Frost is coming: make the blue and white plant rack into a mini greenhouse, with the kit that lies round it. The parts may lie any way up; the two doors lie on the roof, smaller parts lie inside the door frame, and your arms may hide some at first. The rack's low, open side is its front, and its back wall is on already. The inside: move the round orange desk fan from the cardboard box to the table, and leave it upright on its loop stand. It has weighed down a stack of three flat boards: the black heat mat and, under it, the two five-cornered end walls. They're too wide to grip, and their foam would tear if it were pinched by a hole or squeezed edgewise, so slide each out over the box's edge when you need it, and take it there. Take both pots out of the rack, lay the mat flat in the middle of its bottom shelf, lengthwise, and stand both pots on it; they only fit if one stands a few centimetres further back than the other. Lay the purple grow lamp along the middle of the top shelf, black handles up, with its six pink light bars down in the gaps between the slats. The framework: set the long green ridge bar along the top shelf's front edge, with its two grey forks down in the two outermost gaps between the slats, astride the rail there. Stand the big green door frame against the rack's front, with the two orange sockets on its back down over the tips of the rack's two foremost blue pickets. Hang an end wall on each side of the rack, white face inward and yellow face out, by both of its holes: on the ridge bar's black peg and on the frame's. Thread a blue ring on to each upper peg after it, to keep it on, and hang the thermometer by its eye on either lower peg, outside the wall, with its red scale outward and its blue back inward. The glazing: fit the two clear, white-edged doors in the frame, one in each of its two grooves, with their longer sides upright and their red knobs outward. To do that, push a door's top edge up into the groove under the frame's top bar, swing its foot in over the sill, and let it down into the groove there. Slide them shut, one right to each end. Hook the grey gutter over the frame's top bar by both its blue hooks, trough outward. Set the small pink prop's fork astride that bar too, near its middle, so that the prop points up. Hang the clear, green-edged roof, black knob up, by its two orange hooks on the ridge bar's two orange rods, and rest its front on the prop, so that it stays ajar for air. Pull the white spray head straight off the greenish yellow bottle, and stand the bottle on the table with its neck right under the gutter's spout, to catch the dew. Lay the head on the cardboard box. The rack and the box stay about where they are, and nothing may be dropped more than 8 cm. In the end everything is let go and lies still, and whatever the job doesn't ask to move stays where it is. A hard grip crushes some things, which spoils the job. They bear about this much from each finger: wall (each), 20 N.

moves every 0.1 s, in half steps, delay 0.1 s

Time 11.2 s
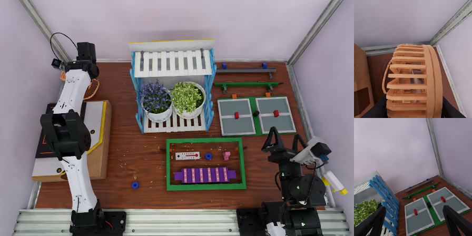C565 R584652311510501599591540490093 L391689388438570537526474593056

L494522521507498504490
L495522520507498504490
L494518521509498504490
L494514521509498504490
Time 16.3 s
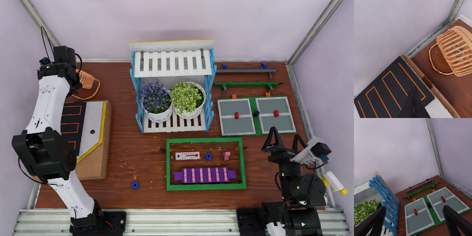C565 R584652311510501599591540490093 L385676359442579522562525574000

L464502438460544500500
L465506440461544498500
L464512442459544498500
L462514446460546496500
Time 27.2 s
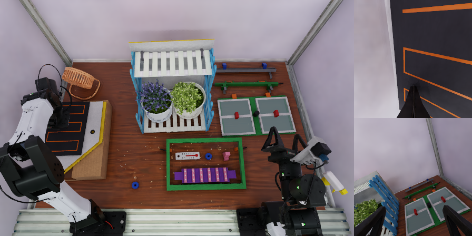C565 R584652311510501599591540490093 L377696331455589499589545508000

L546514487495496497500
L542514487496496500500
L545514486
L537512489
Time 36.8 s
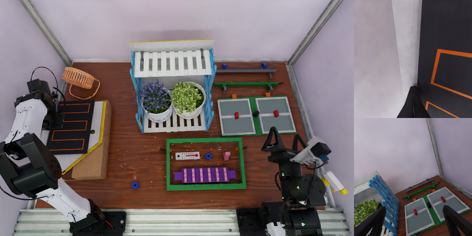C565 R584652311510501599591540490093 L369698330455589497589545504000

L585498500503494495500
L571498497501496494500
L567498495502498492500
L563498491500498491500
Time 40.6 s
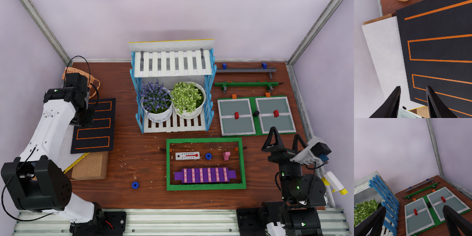C565 R584652311510501599591540490093 L407685331464592513593537496043

L566454519529528490500
L557458519527526491500
L562454519527530491500
L565456517528534489500
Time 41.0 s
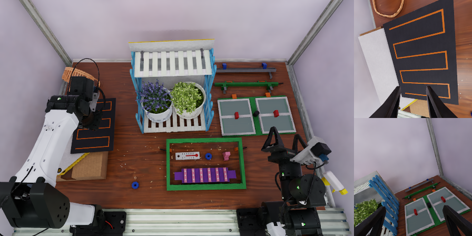C565 R584652311510501599591540490093 L418679330472593525594532487043

L552466517524530492500
L559460516527532491500
L566458519530536488500
L554464522527528491500
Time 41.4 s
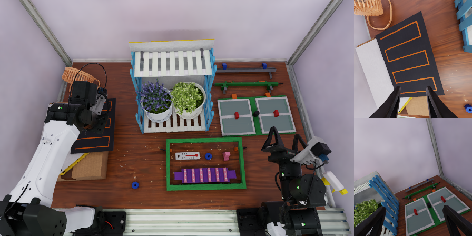C565 R584652311510501599591540490093 L426676328481592534593528477043

L562460524529532490500
L568458525531534486500
L586458525535542484500
L594452526537544480500
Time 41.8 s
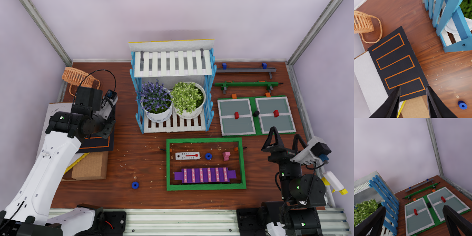C565 R584652311510501599591540490093 L437673326495590544590524463043

L567456531532532485500
L570458535532530485500
L576458535533532483500
L565462535529528486500
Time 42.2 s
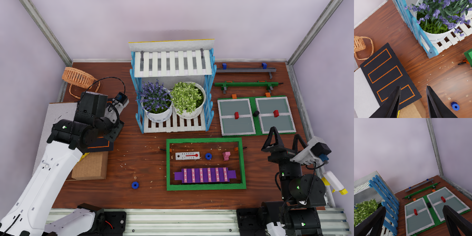C565 R584652311510501599591540490093 L448670325510585551584520450043

L573456538533530483500
L580454542537534480500
L571458537533528483500
L578456541535532479500
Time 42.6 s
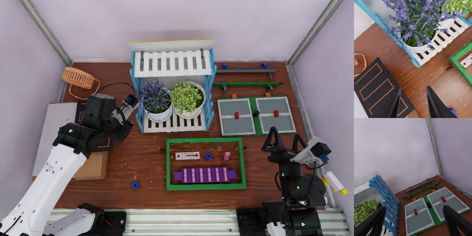C565 R584652311510501599591540490093 L458669326524581554577518439043

L586454547538534477500
L572458544535528479500
L577472547533532478500
L579484552532534480500
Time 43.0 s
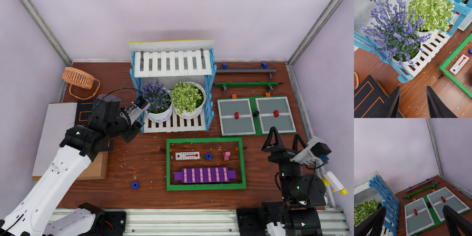C565 R584652311510501599591540490093 L468667327538573556570517430043

L575492552529532481500
L557504548525526486500
L538502545523518489500
L526502542521514490500
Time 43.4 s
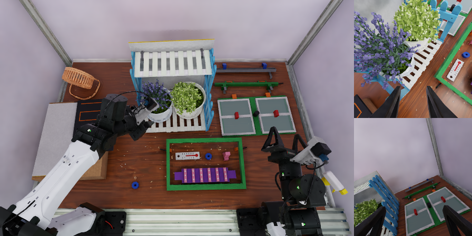C565 R584652311510501599591540490093 L476672330550569553562515423043

L520502541520510492500
L517498537519508494500
L514494536519508494500
L513492537517506493500
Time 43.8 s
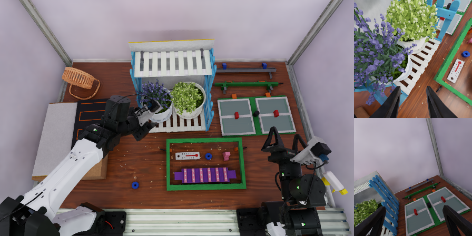C565 R584652311510501599591540490093 L478677331553568550558514420043

L511494537517506493500
L508496538516504495500
L507496535516504495500
L506490534516504495500
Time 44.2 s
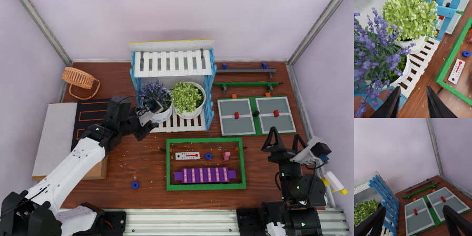C565 R584652311510501599591540490093 L479679332555568549557513419043

L506484534516504495500
L504480533516502495500
L505480531517502497500
L505478531517502497500
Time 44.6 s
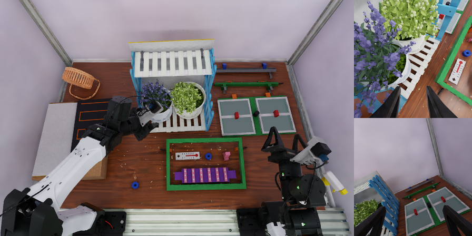C565 R584652311510501599591540490093 L479680332555568549556513418043

L505480531517502497500
L504480529515500496500
L505480522513500495500
L505482516511500496500
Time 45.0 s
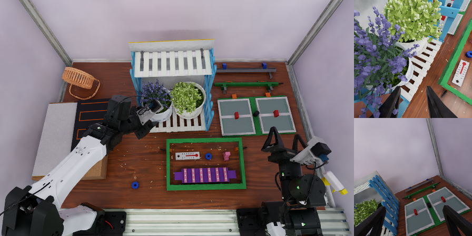C565 R584652311510501599591540490093 L479680334556566551556516419043

L504486511505500498500
L502494505
hold
L500496500
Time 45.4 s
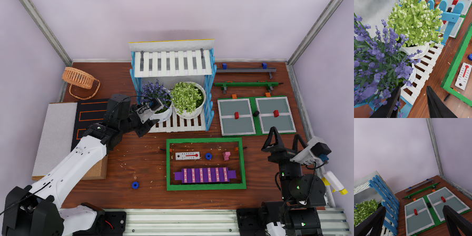C565 R584652311510501599591540490093 L480679336556563553556518419043

L500494500
L500494500
L500494500
hold
hold
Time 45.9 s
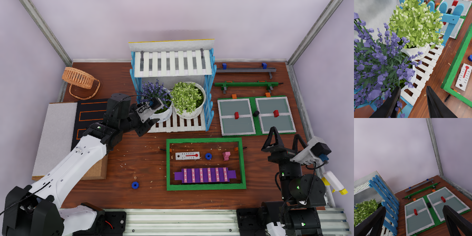C565 R584652311510501599591540490093 L480678336557563553556518419043

L499504497
L499502497
hold
hold
hold
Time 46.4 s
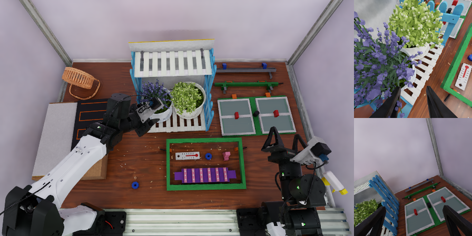C565 R584652311510501599591540490093 L480678336557563553556518419043

hold
hold
L518506522506500496500
L536514540511498496500
L538514545511498496500
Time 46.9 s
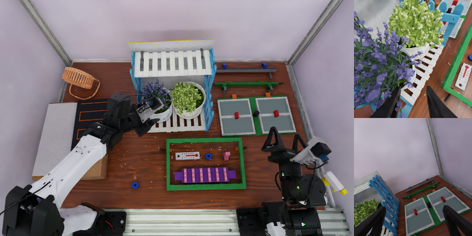C565 R584652311510501599591540490093 L480678337557563553556518419043

L538520541508498497500
L531514536508496497500
L531514533508496497500
L525514526505496498500
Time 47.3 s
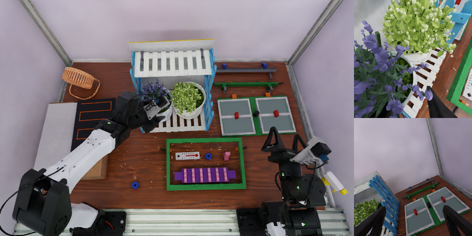C565 R584652311510501599591540490093 L485683342557562553555518419043

L519514520
L515512519503498499500
L514512516
L515514514502498501500
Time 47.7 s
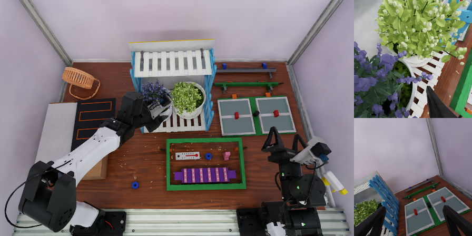C565 R584652311510501599591540490093 L488686344557562553555518419043

L517514511
L517514511500498500500
L513512511
L508508511
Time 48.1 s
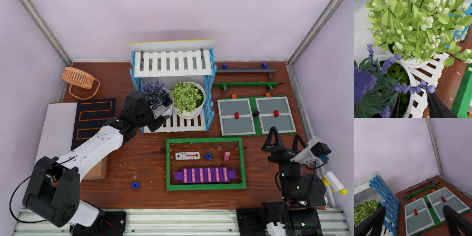C565 R584652311510501599591540490093 L489688344557563552555518418043

L507504508
L505502507
L505502507
L505502507
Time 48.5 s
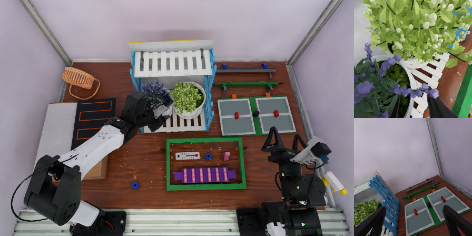C565 R584652311510501599591540490093 L489688345557563552555517418043

L506502505
L503502504
hold
hold
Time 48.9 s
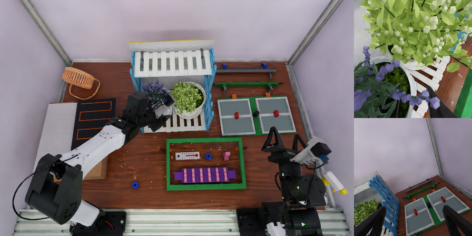C565 R584652311510501599591540490093 L490689345557563553556518419043

hold
L500502500499500502460
L501502498499500502460
L501502498499500502478
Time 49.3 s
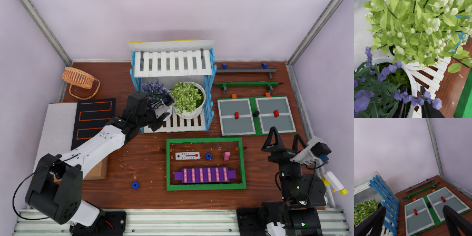C565 R584652311510501599591540490093 L490688346557562554556519420016

L501506494497502501492
L501506494497502501492
L501506494497502501492
L501506494
L501506494
L501506494
L501506494
L501504494
L501504494
L501504494
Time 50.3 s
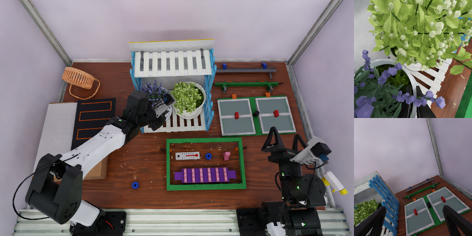C565 R584652311510501599591540490093 L490688346556562554556519420009

L500504496
L500504496
L500504496
L500504496
L500504496
L500504496
L500504496
L500504496
L500504496
L500504496
L500504496
L500504496
L500504496
L500504496
L499504497
L499504497
L499504497
L500504496
L501502485499496502492
L502500474501492503492
L504500455499492506492
L502502445500490509492
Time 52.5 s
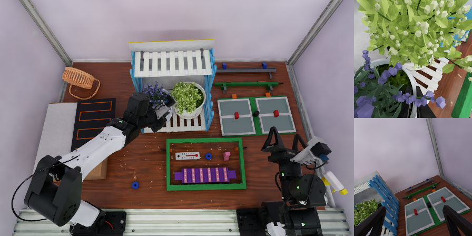C565 R584652311510501599591540490093 L491688344556563554556519419009

L501498440500488513491
L498494437502488519491
L500474442503488517491
L499454453503490513491
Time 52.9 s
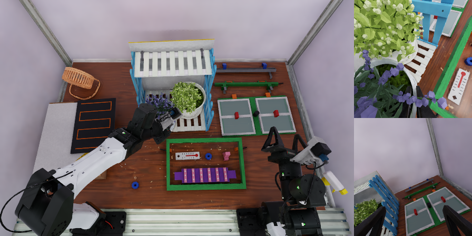C565 R584652311510501599591540490093 L495689330554568550553518417009

L495430469506488510491
L497406483511488505491
L499380493518486500491
L501358498525486495491
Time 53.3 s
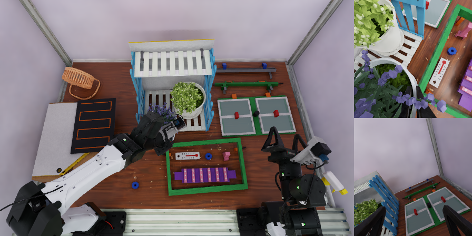C565 R584652311510501599591540490093 L496687318548577542552514416009

L503348490532486489492
L503344484539486484492
L506362487540488482492
L506384501540490482492
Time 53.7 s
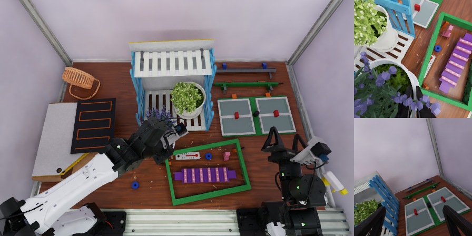C565 R584652311510501599591540490093 L496676308547578541551513415009

L505400521537488483492
L507410530537488483492
L508412533537488483492
L510410534538490481492
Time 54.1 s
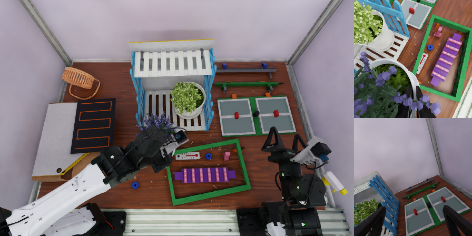C565 R584652311510501599591540490093 L496673301548578540550514414009

L509410536539490479492
L509412536539490479492
L510414534538490481492
L510420538537490483492
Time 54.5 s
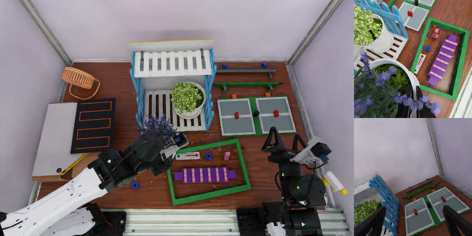C565 R584652311510501599591540490093 L496670299550576541549514414009

L507424544536488482492
L507426548536488482492
L507424550536488482492
L507424550536488482492
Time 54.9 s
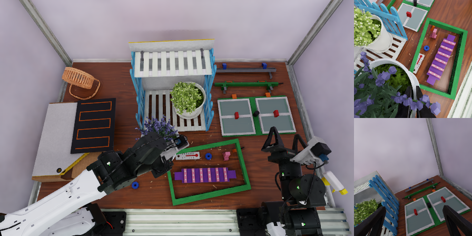C565 R584652311510501599591540490093 L497670298550576541549515414009

L507424550536488482492
L510428547534490481492
L514436545530492484492
L519448538525494486492
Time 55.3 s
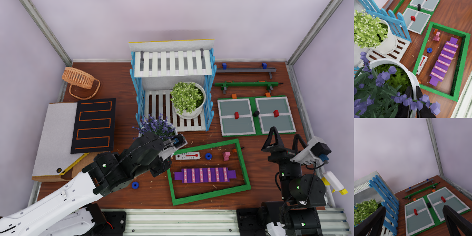C565 R584652311510501599591540490093 L495666299550573547551519416009

L519460529520496487492
L518466522515498487492
L516472517510500489492
L513480509506500492492
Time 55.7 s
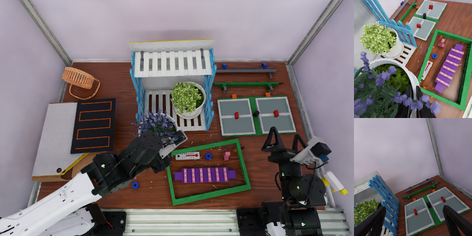C565 R584652311510501599591540490093 L496663303551567554554524419009

L510486503
L506492501
L502496501
hold
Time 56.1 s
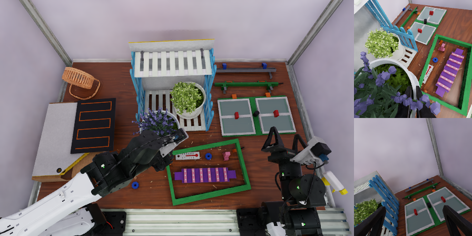C565 R584652311510501599591540490093 L498661304553564555555524420009

hold
hold
R482500509495490493500 L475494483493498505492
R463500517489480486500 L452488467490498511492
R459498520487478485500 L442486460489496513492
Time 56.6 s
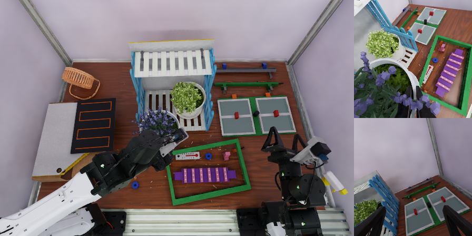C565 R583653312509503600592539491093 L497660304552565555555524420009

R449490522486474482500 L428478456488496510492
R447486521487472480500 L418476457488496510492
R451486518489474481500 L426484464488498512492
R450492520487474480500 L425482472489498508492
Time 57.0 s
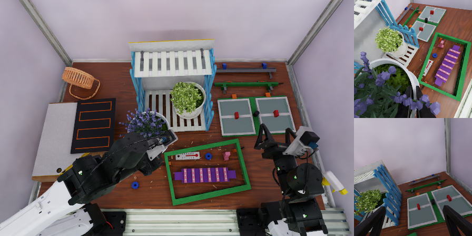C565 R577653315499510600595533498093 L490654300551566555555524420009

R446494520486472478500 L426482479490500506492
R448494519489474481500 L434488481490500506492
R448494519489474481500 L431486491494498504492
R448496519490474479500 L431488499495498502492
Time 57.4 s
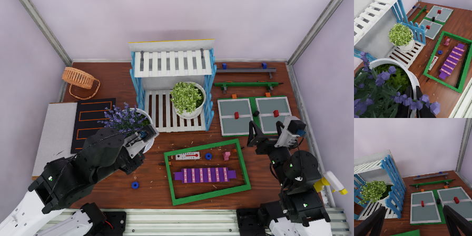C565 R568653320486519597597523510093 L477646299547566559561524424009

R449492517492474480500 L436494504495496502492
R447496516492474480460 L435498510496492500492
R446498515492474480460 L438502512496492498492
R446496515494474481470 L439504515496492498492
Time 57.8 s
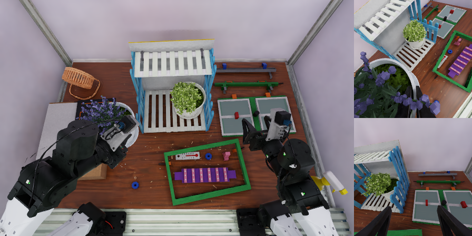C565 R561654323476527593597515520064 L465642304542564564569524431009

R445498517495474479489 L436508517498488499492
R443500516495474479494 L438510516498490499492
R441498516495474479500 L438512516499488497492
R438500516496472480500 L437516518499488497492
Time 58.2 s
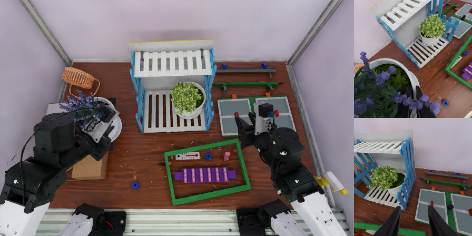C565 R552656326468535588594507532044 L451642310531563571578525443009

R436504517496472480500 L438520521499488497492
R434504516496472480500 L441524524500488496492
R429506518496472480500 L441530529500488496492
R429508518496472480500 L442536532500490496492
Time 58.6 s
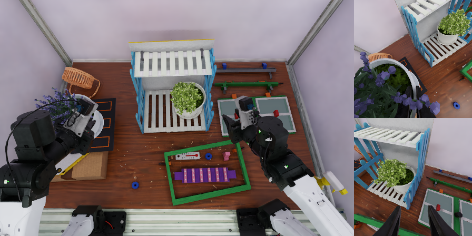C565 R542659330460542581590499544044 L437641314520562576586527456009

R429512518496472480500 L441536533499490497492
R427516517496472480500 L440532535499492497492
R424520518498470481500 L439530537500494496492
R427522517497470483500 L440530535502496496492
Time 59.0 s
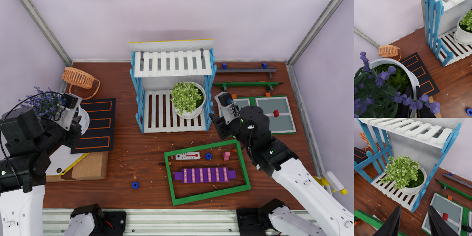C565 R531663333454549574582492556044 L424645319509562578591527468009

R430528519497470483500 L441530533500496496492
R433528523499470484500 L441532533500496496492
R433528523501470485500 L443532534499496493492
R446520518501476489500 L459526529499500493492
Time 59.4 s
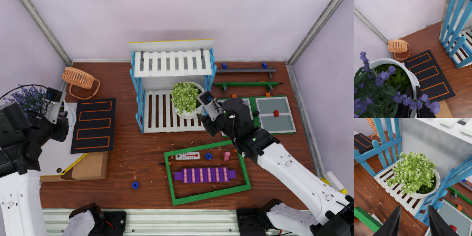C565 R521670337450557565573487567044 L411648324501563578593527477009

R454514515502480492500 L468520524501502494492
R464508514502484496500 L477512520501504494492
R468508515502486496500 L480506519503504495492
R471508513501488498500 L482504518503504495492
